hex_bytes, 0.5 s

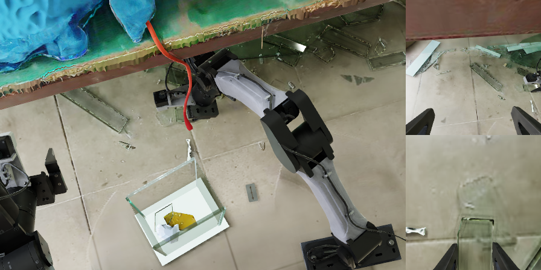R -31 1304 395, -34 93 -16, -19 10 98, 41. L -316 963 202, -15 57 81, 98 -1 20, 92. Camera 1321, 0 97 25, 100 0 0

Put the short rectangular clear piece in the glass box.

74547039C6C9ABA7E99F2800800800800800800000
